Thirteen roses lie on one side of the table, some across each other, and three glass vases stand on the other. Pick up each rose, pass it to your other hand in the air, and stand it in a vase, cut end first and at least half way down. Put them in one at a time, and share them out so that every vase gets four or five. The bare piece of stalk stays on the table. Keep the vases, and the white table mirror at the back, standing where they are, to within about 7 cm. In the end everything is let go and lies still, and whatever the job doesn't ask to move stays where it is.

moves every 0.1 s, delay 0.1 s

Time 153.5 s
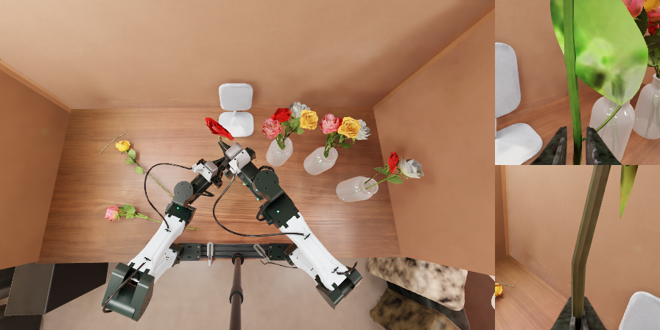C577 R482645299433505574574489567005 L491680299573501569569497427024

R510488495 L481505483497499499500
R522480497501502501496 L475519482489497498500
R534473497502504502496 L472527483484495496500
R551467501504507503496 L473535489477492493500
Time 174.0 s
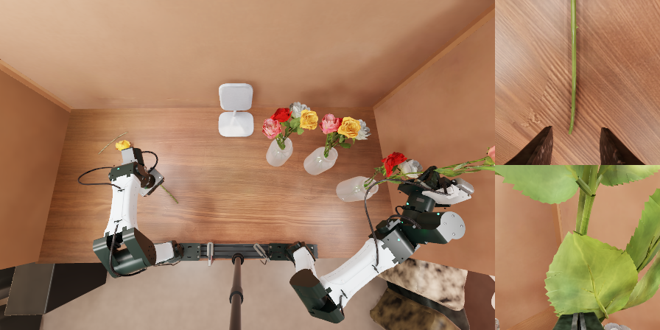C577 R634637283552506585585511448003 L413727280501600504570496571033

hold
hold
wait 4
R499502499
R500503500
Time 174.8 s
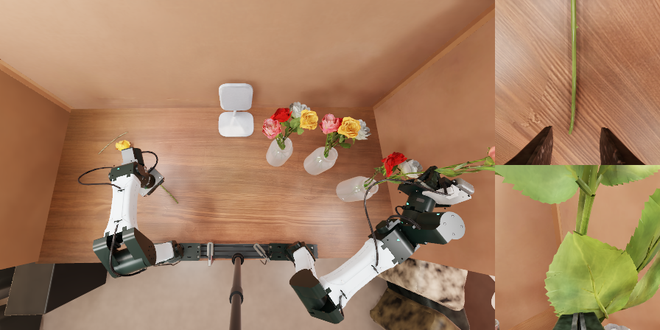C577 R634637283552505585585511448003 L413727279501600503570497571033

R500503500
R500502501
R500502500
hold
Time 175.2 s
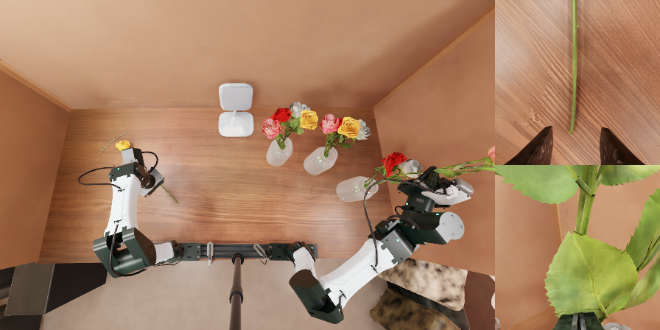C577 R634637283552505585584511448003 L413727279502600503570497571033

R501503501 L499503500
R501503501499500501498 L499505500
R501509501 L499512500
R502515502 L498517501
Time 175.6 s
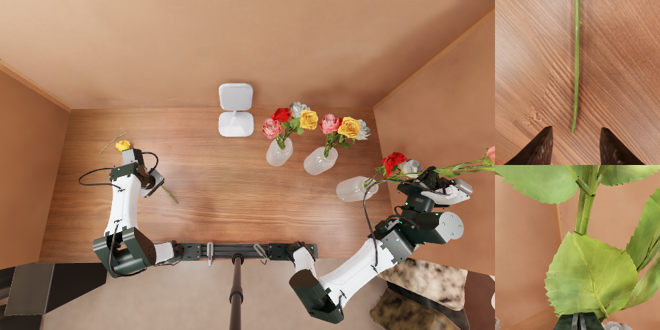C577 R634638283552506585584511448003 L413728278502600502570497571033

R502524502 L498524501
R501529501499500502498 L498528500500499499500
R500534499 L499531500
R500537498 L499531500
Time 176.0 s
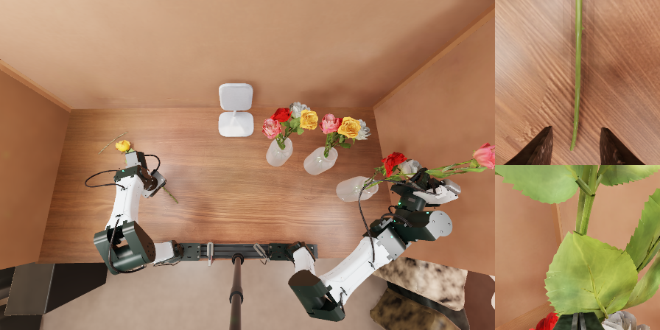C577 R634647284552507585584512448003 L412736278502600503570497572033

R501542497499500503498 L500529500
R502547496499500504498 L501527500
R503551496499500505498 L501523501
R504554495499500505498 L501521501
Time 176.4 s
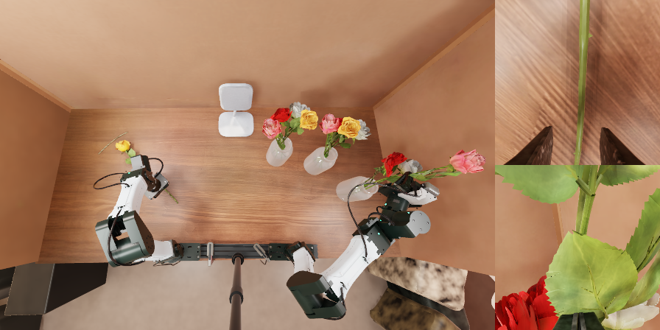C577 R634661284552508585584513448003 L412746278502600502569497572033

R504555495498499505498 L501516502
R504557496498499506498 L501513501
R503557499497499507498 L501509502
R502554500497499507498 L501507502
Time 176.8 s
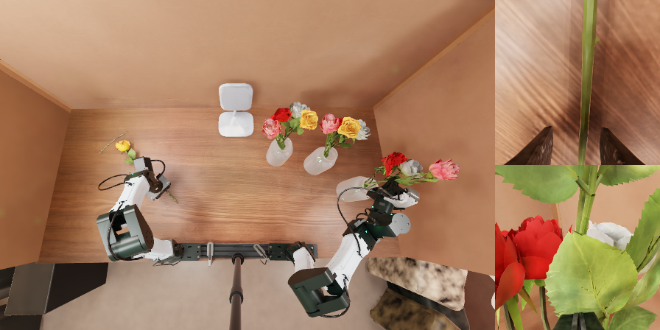C577 R634677282552509585584515447003 L412751278502600502569497572033

R502542500498499506498 L501504503
R502535500498499505498 L501503503
R502525500499499504498 L500502503
R502519500499499504498 L500502503
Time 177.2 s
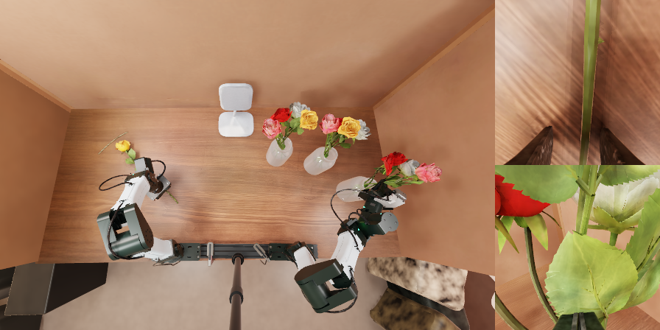C577 R633689283551512585583518447003 L412752277502600502569497572033

R502513500499499503524 L501502503
R501509499499499502524 L501501502
R499507494499499502515 L501501502501500500467
R497507490498499502500 L501501501500500500467
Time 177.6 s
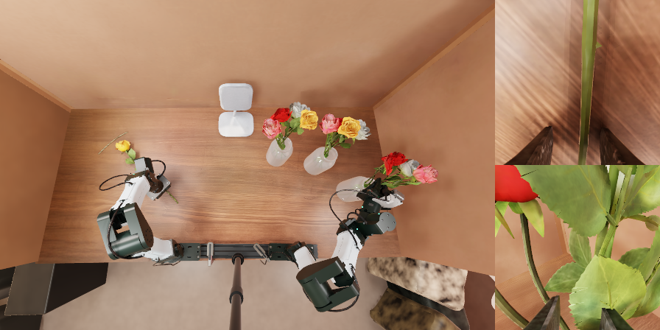C577 R633691283551512585583519447025 L412752278502600503569497572022

R492502480 L501501500500500500490
R488496471
R478492466 L501500500
R470491465500497499500 L501499499
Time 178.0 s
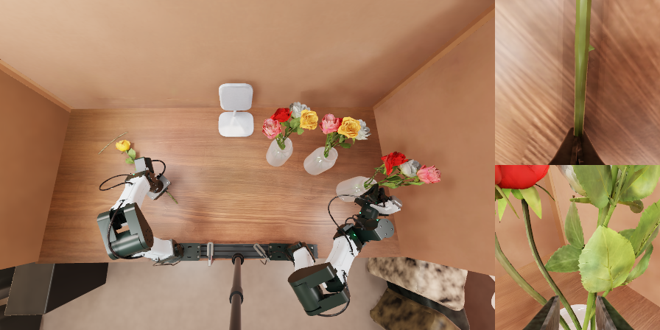C577 R630691276552514584581521446026 L412752278502600503569496572002

R460492469501495499524 L501494500
R454493473501493498524 L501489500
R449497482501491498512 L500477503
R447498489501490498500 L500465507502501501499
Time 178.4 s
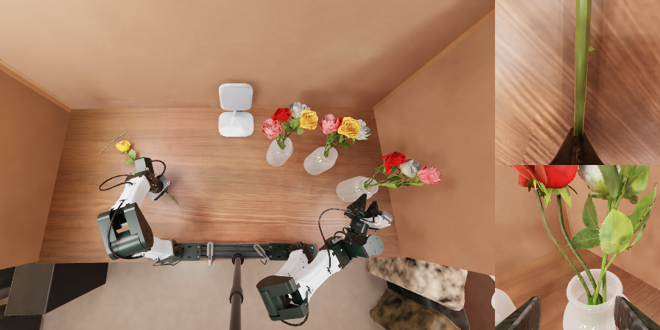C577 R616688265550513585583522448049 L412752277503600501569497572002

R448497500501487498500 L502456519509505502499
R450494508501485498500 L504450531516508504499
R451488518499481499500 L511451542522513504499
R452484523498480500500 L521454549526518504499
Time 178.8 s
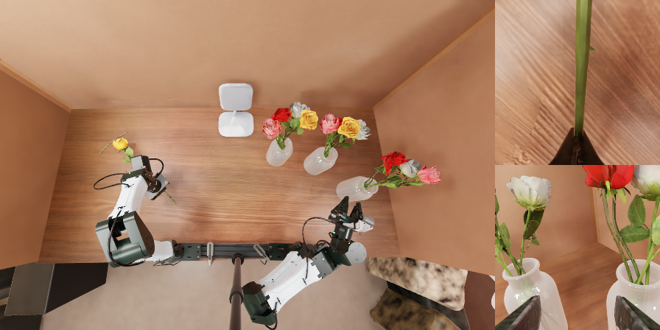C577 R598686265538510592590520460049 L413743278502600504571496571002

R453470527498479498500 L532460554530524503499
R454455527500480494500 L540462557532527503499
R455455526500480494500 L549463548531530503499
R455460524499481495500 L554465539529530503499
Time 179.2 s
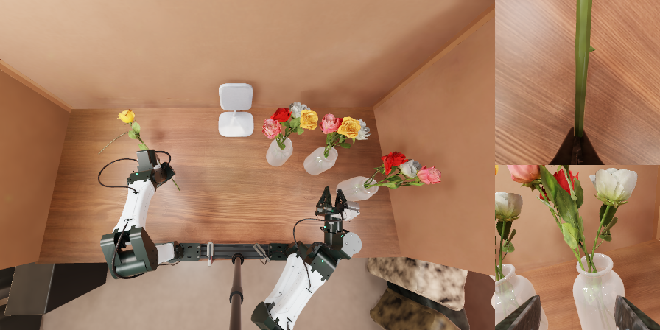C577 R578680274510513599597521488049 L422733297503593535585479549002

R453462521499482495500 L558461532530531503499
R450462518499482494500 L560456528530531503499
R449462513500482494500 L563452520530531503499
R449463511501483494500 L564449516531530503499
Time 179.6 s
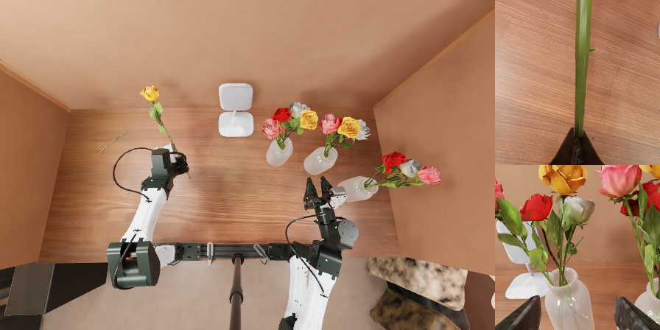C577 R558670281483515597597518514049 L440723310516577562595470513002

R447464506501483494500 L566447507531530502499
R446466503501483494500 L567445501531530502499
R446466498502483494500 L567443491532530502499
R446467495502483494500 L566442485532529502499
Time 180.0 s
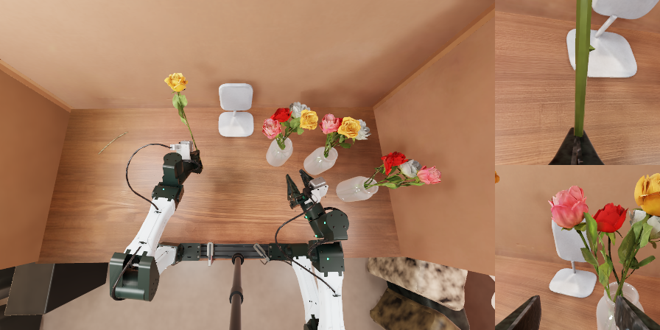C577 R537661281459518590591515538049 L461707314537552577593472475002

R447468491503484494500 L563442476532528502499
R448469488503484494500 L561442471532527502499
R456473487503487495500 L552448467529524502499
R463475488504489495500 L544454467526521502499
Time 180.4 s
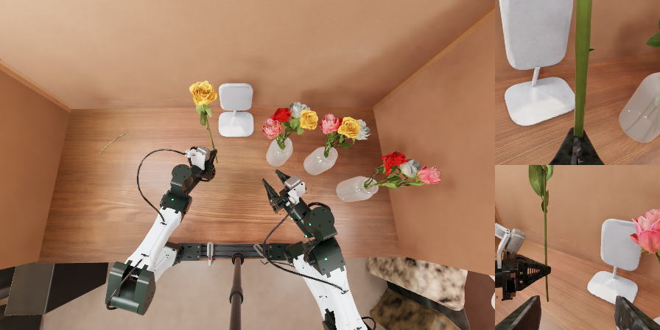C577 R517654277440520578580511559049 L481690309559524577581486443002

R475479492504493496500 L531465471520516501499
R482482494504496497500 L524472476516512501499
R492486498503499498500 L515480483511508501499
R497489501 L510484488508505501499
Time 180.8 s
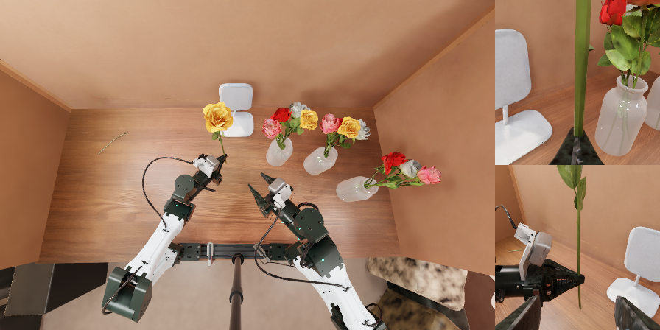C577 R507650273433522571574508567049 L490681302570510571572497430002

R501490504 L506486490506504501499
R500489503 L506486491506503500499
R500489503 L505486491505503500499
R501489502 L505486491505503500499
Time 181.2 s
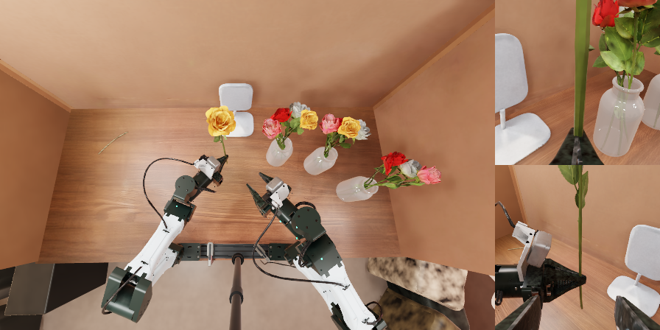C577 R507651273434523571574508566049 L490681301571509570571499429001

R500492501 L504488493504503500499
R500496501 L503494496502502500499
L502498499
hold
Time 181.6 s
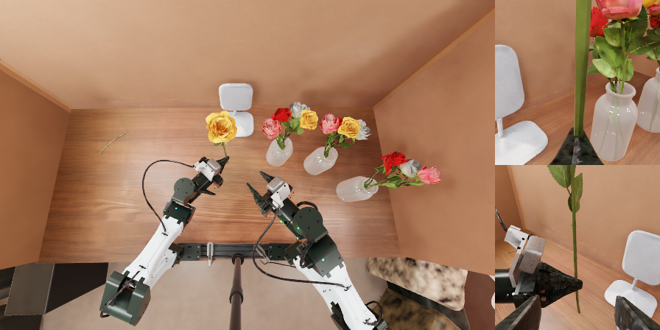C577 R507648274434522572575506566049 L491678300572507569569501428001

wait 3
R496499503501500501500
R493498507502500502500
R485496515505500505500
R479497522507500506500
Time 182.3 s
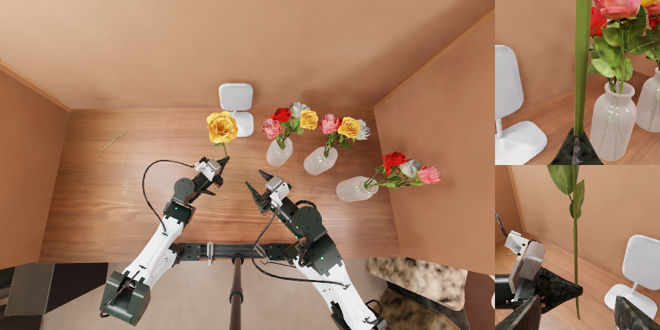C577 R505646275434518573574505567049 L492678299572507569569501427001

R470505529506500506500
R465515534504500505500
R463522537501500503500
R464524537499501502500
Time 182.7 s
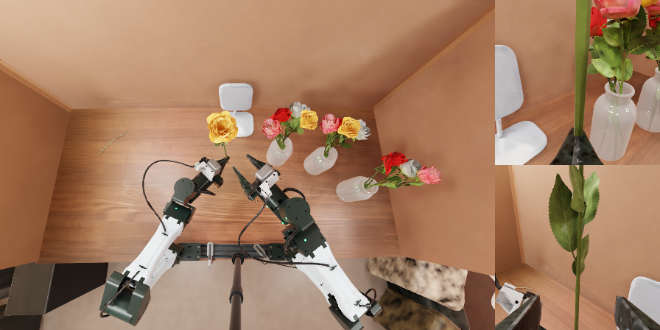C577 R495639285432500573573502568049 L492678299572507569569501427001

R469521532497501500480
R474513528497501500480
R483500520499501502490
R489493513501501503500
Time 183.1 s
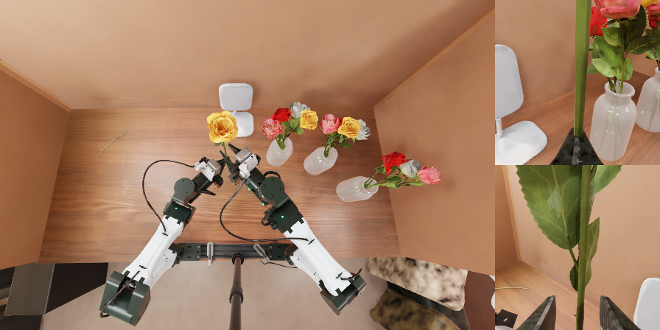C577 R485647297432503573573503568030 L492678299572507569569501427001

R494494506501500503500
R497496504
R498498502
R499498502
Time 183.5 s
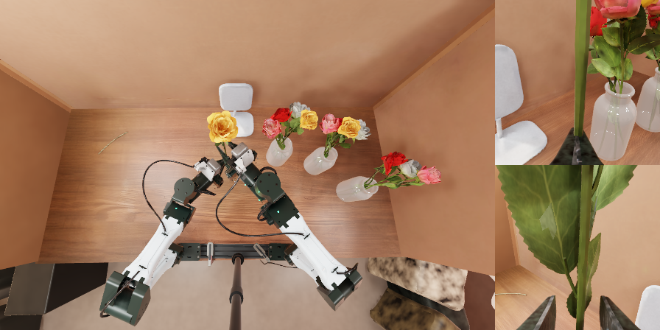C577 R483646299432502574574502568030 L492678299572507569569501427001

R499498501
R499498501
R499499501499500502470
R499500501499500501470
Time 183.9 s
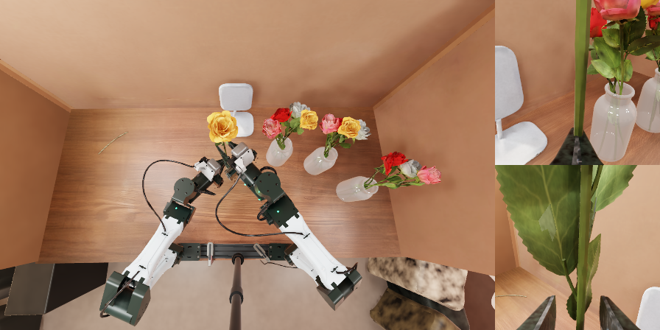C577 R483645299432501574574503568020 L492678300572506569569501427001

R500500501499500501491
hold
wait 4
R500500500 L496499497501500500534
R500499499 L493498494501500500534
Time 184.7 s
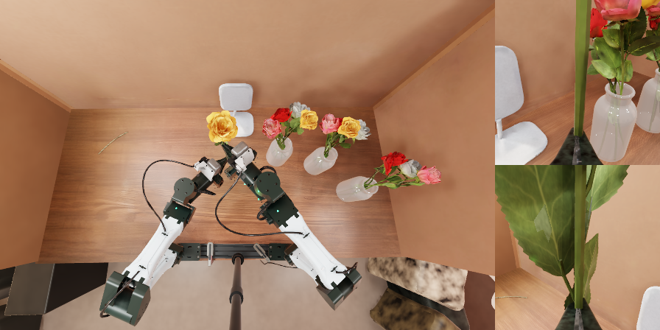C577 R483645300433501574574504567001 L492677300572506569569501427008

R505493497 L484495487501500500519
R509486495 L476495481
R521480495501502499499 L466499471501498499500
R532473495502503500499 L462507464
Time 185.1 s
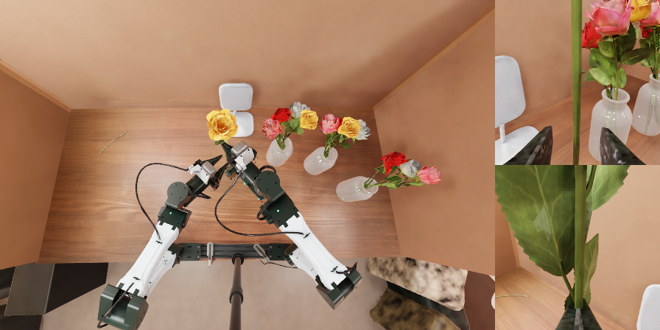C577 R483645300433503574574505567001 L487672295573503569569502427034

R551468500503507501499 L465514463
R561465504504509502499 L470515465499500500500
R570473510503512501499 L480518471
R574482515502514501499 L485521477
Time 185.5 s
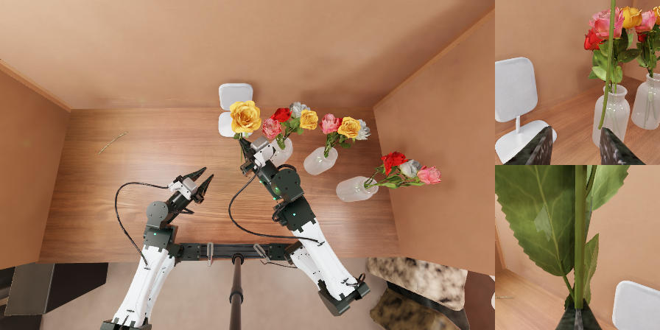C577 R498638302440503580580506560001 L475670284571500571570504429034

R577491516501515500499 L491521487496501500500
R578494514500516500499 L494521494496500500500
R579495507500516500499 L496520498496500500500
R580494501501516500499 L496521501495499500500
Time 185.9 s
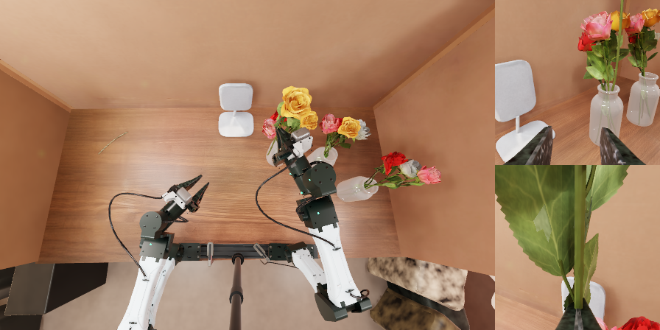C577 R526636310458503591591507542001 L473669278572498569569506428034

R580495494501516500499 L495519502495498500500
R579497489500516500499 L495518502495498500500
R577501484499517500500 L495518502495498500500
R576503480499517501500 L496514502496499500500
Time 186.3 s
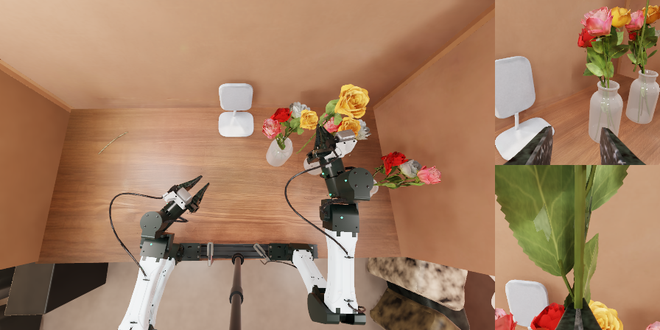C577 R555634311480502598598507520001 L473672278572499569569504428034

R574504474499517501500 L498509501
R572507469498517501500 L499505501
R568510464497517501500 L500503501
R566512460496518502500
